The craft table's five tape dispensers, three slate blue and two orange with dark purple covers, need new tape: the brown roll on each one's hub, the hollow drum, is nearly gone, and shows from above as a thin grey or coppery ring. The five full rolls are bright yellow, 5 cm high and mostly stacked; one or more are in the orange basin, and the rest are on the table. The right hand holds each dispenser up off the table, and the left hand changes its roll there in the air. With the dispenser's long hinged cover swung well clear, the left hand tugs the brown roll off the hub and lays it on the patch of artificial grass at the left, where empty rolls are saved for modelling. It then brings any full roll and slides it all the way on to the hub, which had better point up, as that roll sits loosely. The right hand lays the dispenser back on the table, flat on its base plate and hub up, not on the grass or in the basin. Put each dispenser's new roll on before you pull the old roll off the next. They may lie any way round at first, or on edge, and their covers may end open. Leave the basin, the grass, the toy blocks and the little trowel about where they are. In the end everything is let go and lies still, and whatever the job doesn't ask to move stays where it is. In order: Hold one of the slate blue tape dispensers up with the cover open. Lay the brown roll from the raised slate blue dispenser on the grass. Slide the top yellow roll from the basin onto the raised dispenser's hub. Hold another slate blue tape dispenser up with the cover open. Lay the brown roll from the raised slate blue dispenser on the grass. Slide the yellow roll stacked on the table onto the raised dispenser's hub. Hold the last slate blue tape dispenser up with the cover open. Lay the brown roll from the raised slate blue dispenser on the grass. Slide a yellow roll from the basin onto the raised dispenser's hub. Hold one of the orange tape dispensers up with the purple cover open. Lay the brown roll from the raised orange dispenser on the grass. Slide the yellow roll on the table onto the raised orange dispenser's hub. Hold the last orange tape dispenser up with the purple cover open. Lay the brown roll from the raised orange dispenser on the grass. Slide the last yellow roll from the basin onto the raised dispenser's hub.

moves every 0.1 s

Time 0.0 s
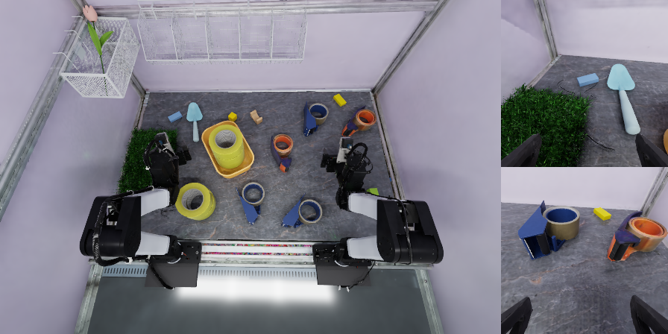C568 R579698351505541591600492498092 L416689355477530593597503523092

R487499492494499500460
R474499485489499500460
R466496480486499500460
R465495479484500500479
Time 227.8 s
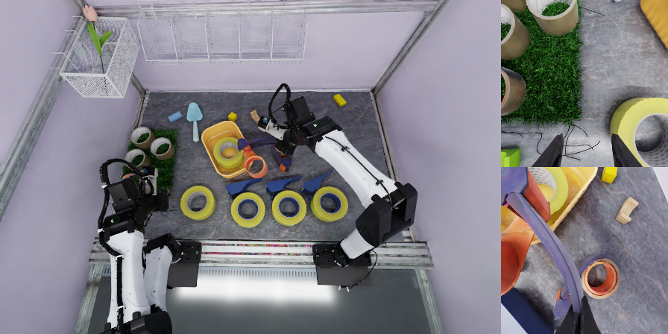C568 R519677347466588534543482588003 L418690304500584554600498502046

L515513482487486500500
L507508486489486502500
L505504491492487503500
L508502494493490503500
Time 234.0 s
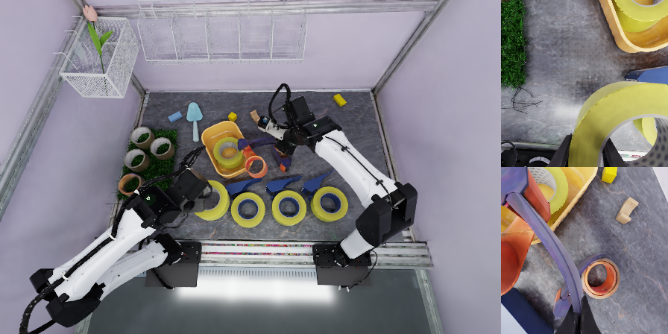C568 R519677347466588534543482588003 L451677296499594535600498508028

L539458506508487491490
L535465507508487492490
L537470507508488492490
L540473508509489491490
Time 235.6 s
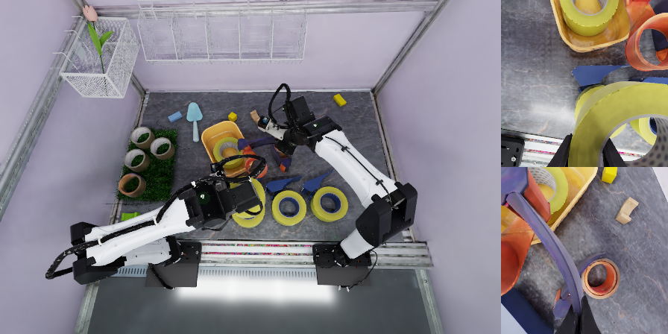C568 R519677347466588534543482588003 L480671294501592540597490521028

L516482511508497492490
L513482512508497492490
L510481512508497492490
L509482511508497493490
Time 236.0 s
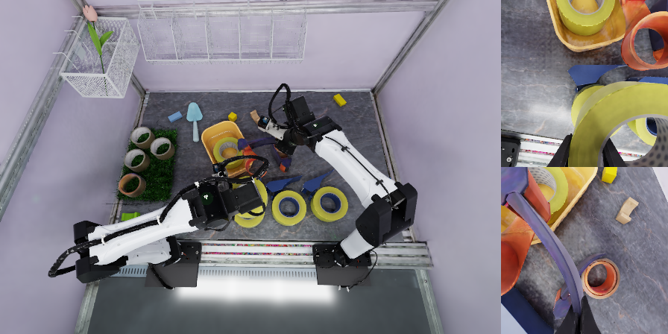C568 R519677347466588534543482588003 L481671294502592540597489521028

L509482511508497493490
L509482511508497493490
L508484510507498493490
L506488506505499495490
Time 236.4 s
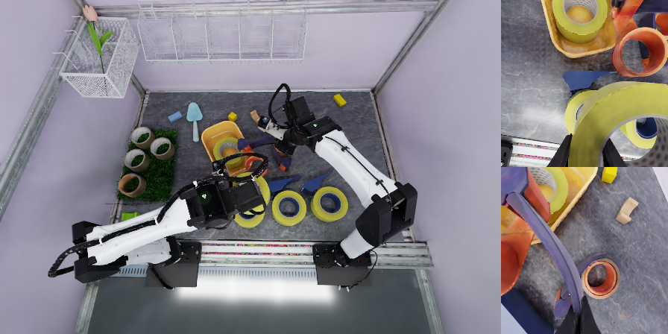C568 R519677347466588534543482588003 L483668297505589544596484523028

L503493503503500497490
L501495500
L500496500
L500497499
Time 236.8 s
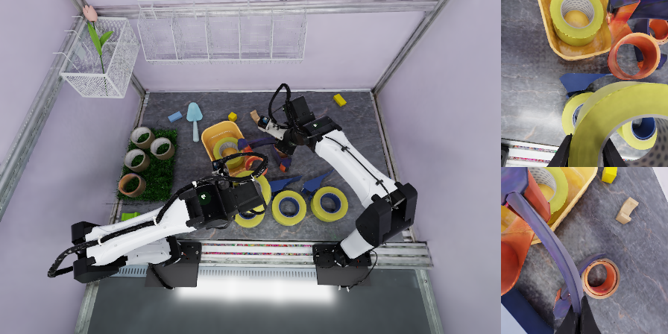C568 R519677347466588534543482588003 L483667297506589546596482523028

L500498499
hold
hold
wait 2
L502501515505498502490
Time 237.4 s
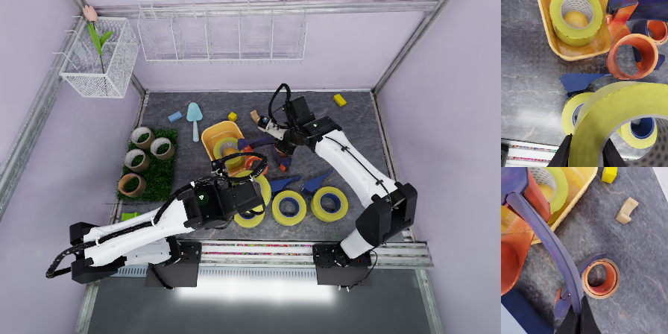C568 R519677347466588534543482588003 L483666297507588547596481523028

L503502531511496504490
L503502532512496504490
L505505540515496506490
L505505545517496507490
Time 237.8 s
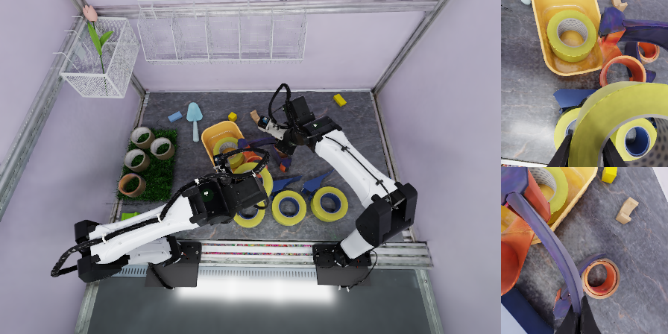C568 R519677347466588534543482588003 L485665305505582557595479523028

L504506538514497507490
L503512535512497507490
L502517532511497507490
L501524526508498507490
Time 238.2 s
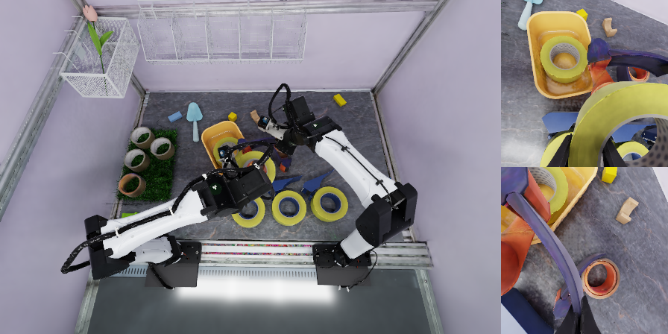C568 R519677347466588534543482588003 L488665314502575566595478523028

L499530520505498507490
L498525513502499505490
L498518509501499504490
L496513511501499504490
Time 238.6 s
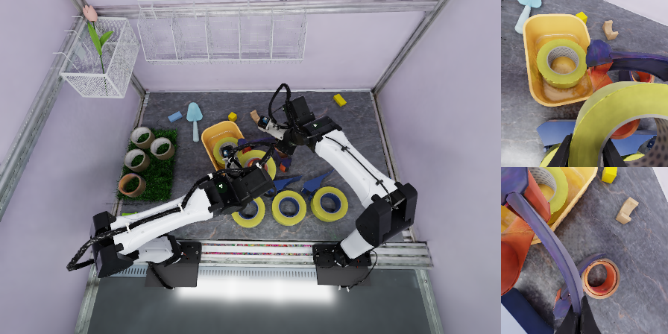C568 R519677347466588534543482588003 L489669317501573568595479522028

L494512512501498504490
L492513514500498504490
L492514514500499505490
L493516513497500504490
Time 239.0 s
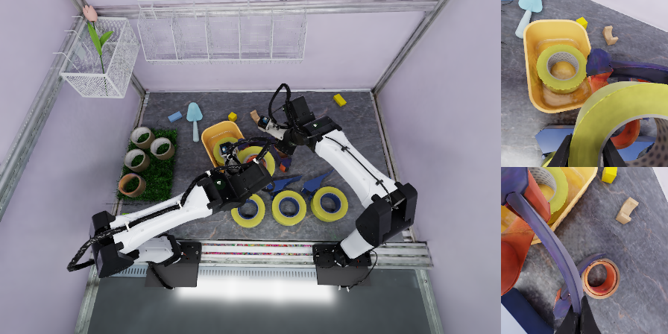C568 R519677347466588534543482588003 L488669320500572569595478523028

L495519511494501503490
L496522509489502501490
L500523507485504499490
L503521505483505498490
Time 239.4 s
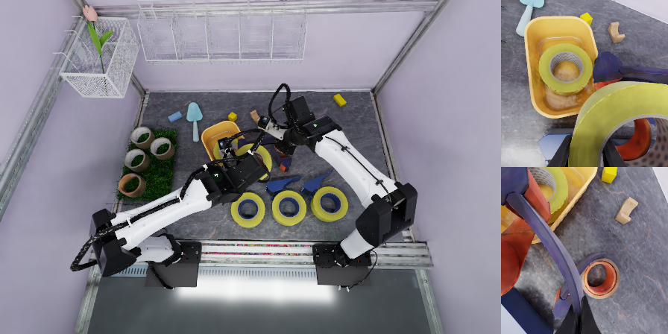C568 R519677347467588535543482588003 L485671324500577564595479525028

L505517504482506497490
L504519502482506497490
L504521500482506497490
L504520498484506498490
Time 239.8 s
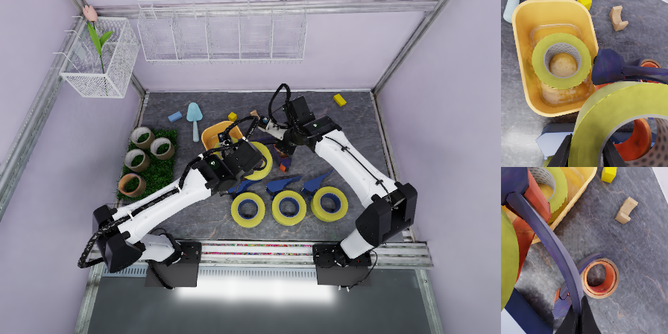C568 R519677347467588535543481588003 L486673326505584554594479525028

L504518497487505499490
L504517495490504500490
L503516495492503501490
L502515495493503501490
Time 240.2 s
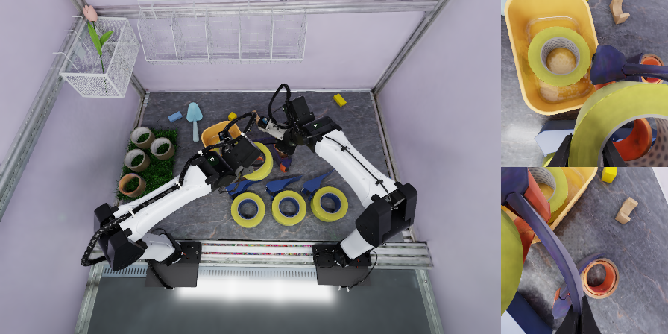C568 R519677347467588535543481588003 L486673326507586551595478524028

L502515496493503501490
L501514496494502501490
L501512496495502502490
R499497500 L500510496497502502490
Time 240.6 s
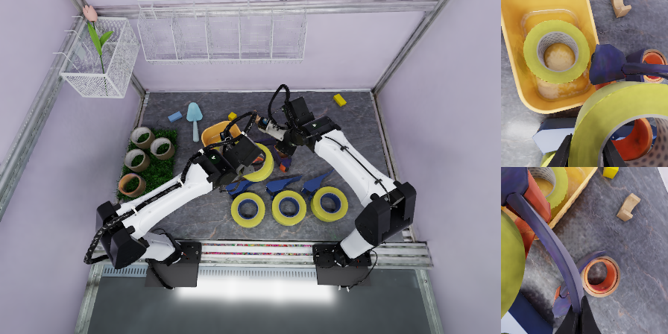C568 R520678346468589534543482589003 L487675326508587548595478524028

R498495501 L499508496497501502490
R497495501 L498507497498501502490
R497495501 L498507497
R497495501 L498506497
R497495501 L498506497
R497495501 L497506497
R497495501 L497506497
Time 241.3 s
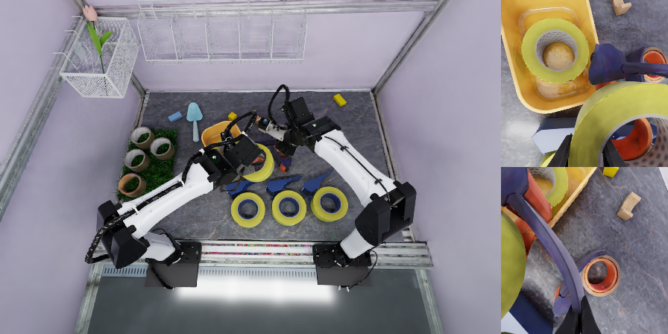C568 R520678346469589533543482589003 L487676325508588547595479523028

R497495501 L497505498
R497496501 L497504498
R498496500 L496503499
R498496500 L497503499
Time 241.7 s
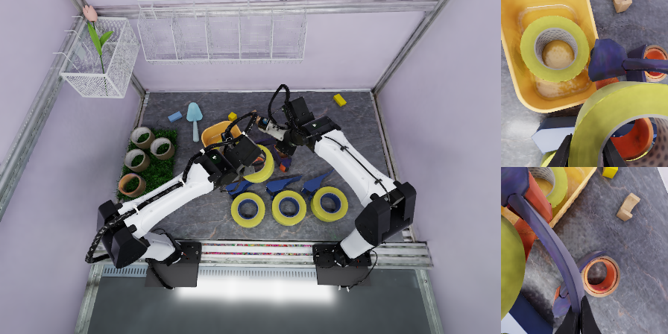C568 R520678347468589534543482588003 L488676325508588546595479523028

R498496500 L497503499
R498496500 L497502499
R498497500 L497501499
R505500502501501497497 L501492502
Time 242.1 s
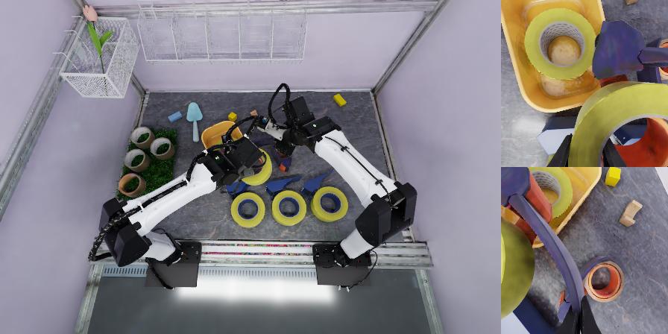C568 R517677346464587533543485589003 L486680324504590544596484523028

R506501503501501497497 L503488503503499497490
R506501503501501497497 L503488503503499497490
R506501503501501497497 L503492503502499497490
R505501502501501497497 L503495504503499497490
R505501502501501497497 L503495504502499497490
R505501502501501497497 L504495503502500497490
R504501502501501497497 L504495503502500497514
R504501501501500497497 L504495503502500497514
R504501501 L504495503502500497513
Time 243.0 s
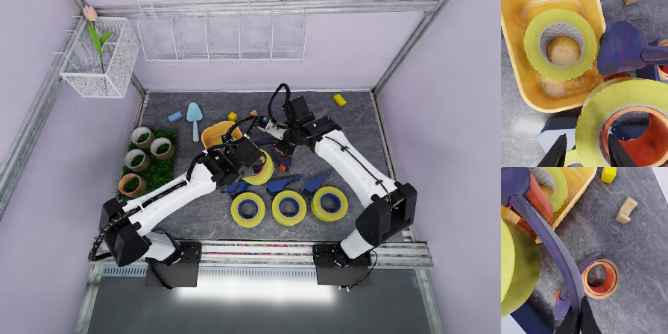C568 R519677347467588535544481588003 L486680324505589544596483523040

L504495502502500497500
R496501496 L503495502502500498500
R496501496498499502497 L502496501
R496501496498499502497 L497483499
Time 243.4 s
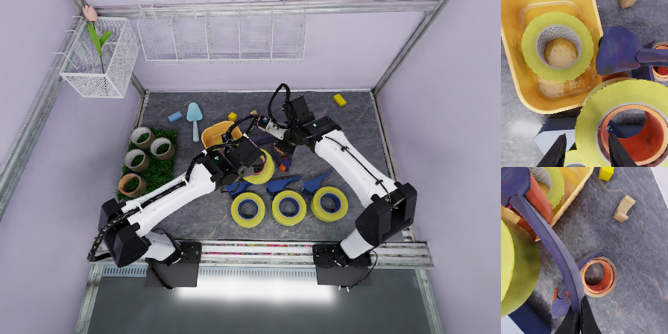C568 R520677347469588536544480588003 L487679325506589546596481523041

R497501497 L492470497
R497501497 L489458495501501500500
R497500497 L489467494
R498500498 L474481492502505504500
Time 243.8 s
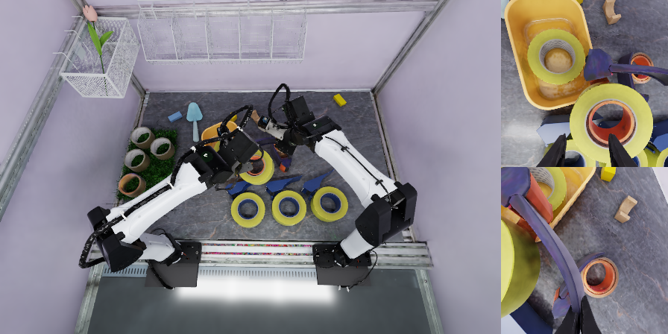C568 R519677347467588535543481588003 L486666325511586550595476522041

R498500499 L461494492503508508500
R499500499 L453498493505511509500
R514498503500504501497 L453498495507514509500
R529496508500509501497 L458499497508516509500
